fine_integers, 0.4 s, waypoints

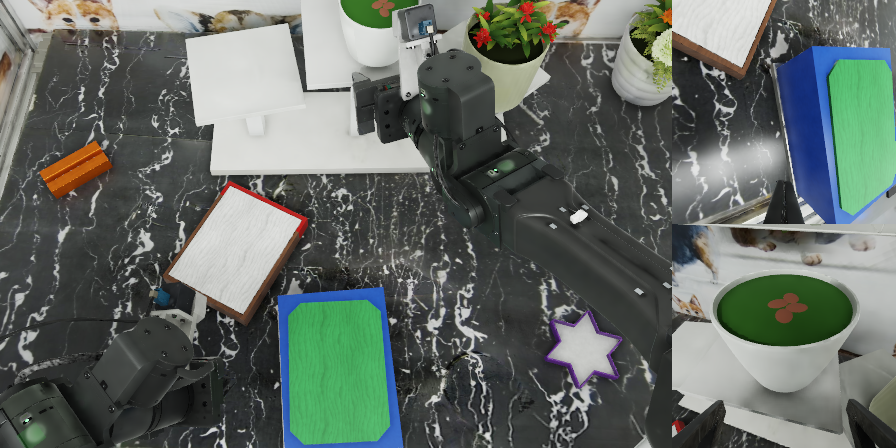R 476 -51 250, 89 30 -35, 32 -95 0, 90. L 139 142 110, 36 -46 -81, -8 -88 46, 0. Camera -17 6 836, 44 1 -90, 2 -100 -1
47645,-5075,25038,-24022,-3941,-16743,8975,13869,14234,10958,26028,204,5166,0

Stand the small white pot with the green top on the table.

47804,-5140,25358,-23909,-3885,-16939,9120,13865,14229,10978,26030,187,5171,0
